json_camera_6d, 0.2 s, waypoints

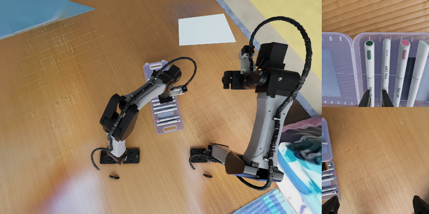R 294 -107 640, 0 -18 98, 100 -2 -1, 93. L 22 -49 884, 6 23 97, 22 95 -24, 16. Camera 878, 0 -30 -95
{"right": {"position": [0.294, -0.107, 0.640], "rotation": [-0.019, -0.983, -0.182, 1.000, -0.018, -0.008], "gripper": 0.093}, "left": {"position": [0.022, -0.049, 0.884], "rotation": [0.975, -0.224, -0.007, 0.216, 0.946, -0.242], "gripper": 0.016}}

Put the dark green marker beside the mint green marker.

{"right": {"position": [0.294, -0.107, 0.640], "rotation": [-0.019, -0.983, -0.182, 1.000, -0.018, -0.008], "gripper": 0.093}, "left": {"position": [0.017, -0.059, 0.890], "rotation": [0.979, -0.202, 0.009, 0.198, 0.946, -0.255], "gripper": 0.016}}
